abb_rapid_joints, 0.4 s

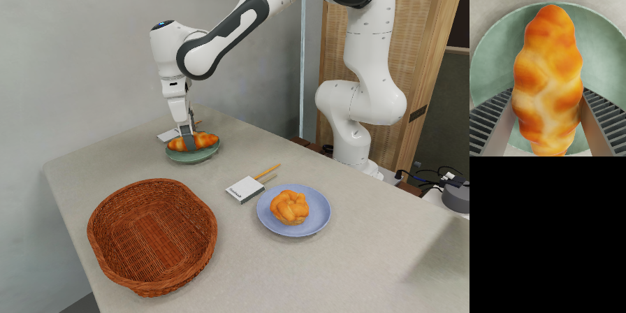R joints 10 -4 -52 -123 -6 120 -139, 385 -360 36, -3 -2 -100, 55 83 -3, 66. Camera 745 412 514, -47 -69 -56, -78 62 -11
MoveAbsJ [10.4,-4.2,-51.6,-123.1,-6.0,120.2,-139.1], vmax, fine, tool0;
g_MoveTo 66.1;

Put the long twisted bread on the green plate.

MoveAbsJ [10.5,-4.7,-52.2,-125.0,-4.3,122.6,-141.7], vmax, fine, tool0;
g_MoveTo 63.9;
